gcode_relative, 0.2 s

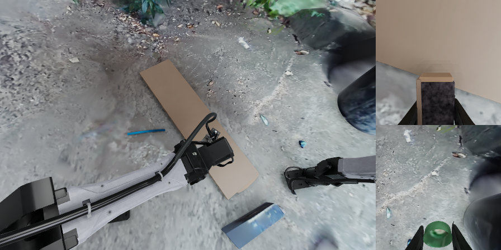R 319 -546 336, 57 1 -82, 9 -99 5, 33. L 132 46 66, 20 -21 -96, -69 -72 2, 39. Camera 60 134 632, 33 -12 -93, -15 -99 8

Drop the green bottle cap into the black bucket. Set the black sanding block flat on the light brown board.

T1 G91 G1 X-7.7 Y-26.6 Z8.6 A0.5 B-1.5 C-2.0 S27.3
T2 G91 G1 X-7.2 Y-21.8 Z0.2 A0.0 B0.0 C0.0 S32.9
